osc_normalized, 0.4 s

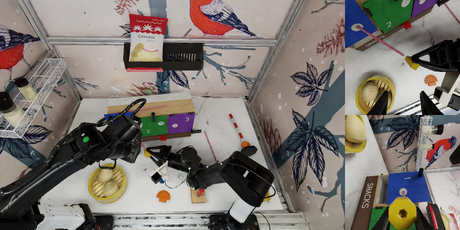R 250 51 183, 37 93 0, 10 -4 99, 29. L 210 104 278, 44 -19 -88, -40 -92 -1, 41. Camera -116 -31 883, 63 -2 -77, -1 -100 2

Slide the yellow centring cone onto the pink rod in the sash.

[0.045, 0.013, -0.005, 0.007, -0.002, -0.011, 1.00, 0.000, 0.000, 0.000, 0.000, 0.000, 0.000, 0.06]
